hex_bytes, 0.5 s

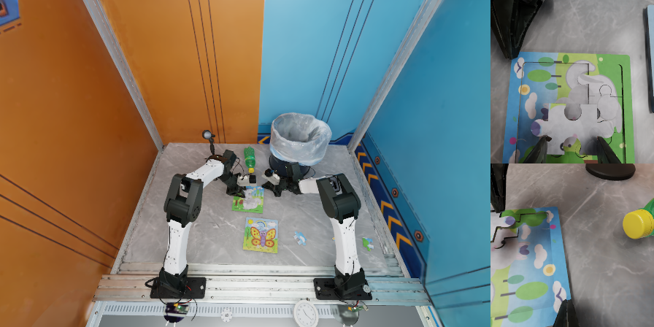R 92 880 573, -83 51 24, 28 -1 96, 0. L -13 842 514, 54 84 -7, -10 -2 -99, 40. Camera 897, 0 77 64, 100 1 0

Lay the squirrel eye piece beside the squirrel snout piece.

800800800800800800FFF79E8108B08128057FB9A4
